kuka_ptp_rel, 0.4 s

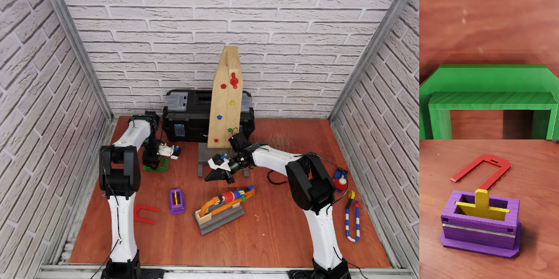R joints 30 129 91 -31 -68 -69, 330 64 93, -34 88 -34, 93 37 3, 0. L joints -1 132 110 -68 0 88, 447 294 34, 0 1 -100, -100 0 0, 62. Camera -116 65 887, 63 -1 -78, 1 -100 1

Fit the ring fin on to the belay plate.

L: PTP_REL {A1 0.06, A2 -0.15, A3 -0.15, A4 0.01, A5 0.00, A6 0.06}
L: GRIP(63.0)
